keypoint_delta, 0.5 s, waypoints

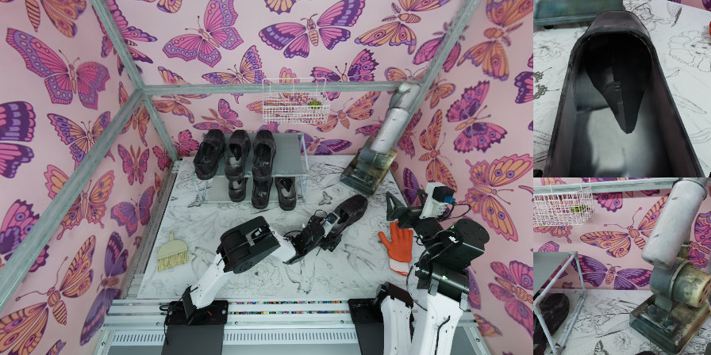R 386 517 364, -11 4 99, 99 4 11, 92. L 249 816 415, 73 35 58, 62 0 -78, 92. Camera 868, -1 77 64, 100 1 0

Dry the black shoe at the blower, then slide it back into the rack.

R500500500500500500500499500 L500500500497497505503498498
